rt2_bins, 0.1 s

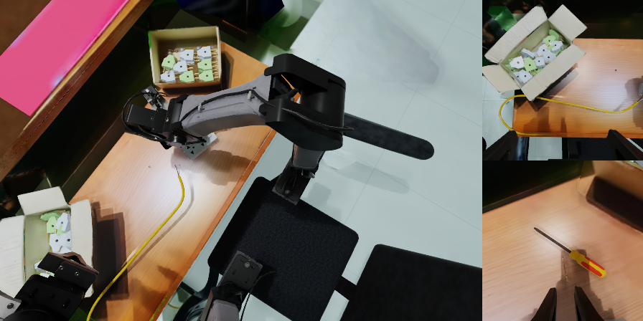R 371 -106 53, 45 -19 -87, -39 -92 0, 20. L 273 241 306, 48 -1 -88, -2 -100 0, 92. Camera 87 -2 698, 11 -17 -98, -86 -52 0

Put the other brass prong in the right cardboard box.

0 128 128 126 128 128 128 197 128 128 128 128 128 128 0
